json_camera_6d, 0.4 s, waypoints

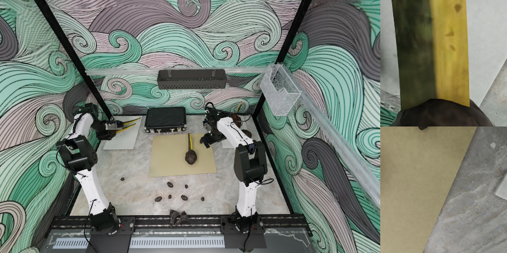R 135 94 906, 2 52 85, 89 -40 23, 91. L -508 50 975, 4 45 89, 34 84 -43, 65. Camera 880, -1 -65 -76
{"right": {"position": [0.135, 0.094, 0.906], "rotation": [-0.461, -0.754, 0.468, 0.887, -0.401, 0.228], "gripper": 0.091}, "left": {"position": [-0.508, 0.050, 0.975], "rotation": [0.941, -0.316, 0.119, 0.336, 0.837, -0.432], "gripper": 0.065}}

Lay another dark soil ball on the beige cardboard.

{"right": {"position": [0.250, 0.044, 0.934], "rotation": [-0.876, -0.359, 0.323, 0.476, -0.754, 0.453], "gripper": 0.092}, "left": {"position": [-0.389, 0.096, 0.951], "rotation": [0.674, -0.614, 0.411, 0.735, 0.614, -0.288], "gripper": 0.061}}
